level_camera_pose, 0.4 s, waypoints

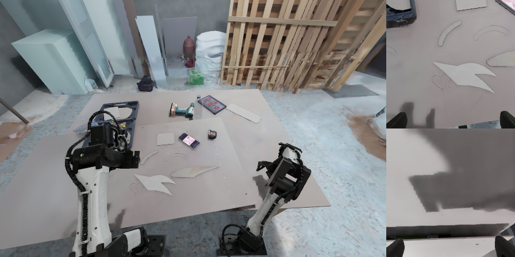R 414 837 373, -35 93 -10, 21 -3 -98, 94. L -283 558 327, -1 88 47, 100 1 0, 94. Camera 872, 0 74 68, 100 0 0
R604709343465593490521497402094 L429639332499588547600501500094

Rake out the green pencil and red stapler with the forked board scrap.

R577694351489599493571502430094 L419637330500588548600500499094
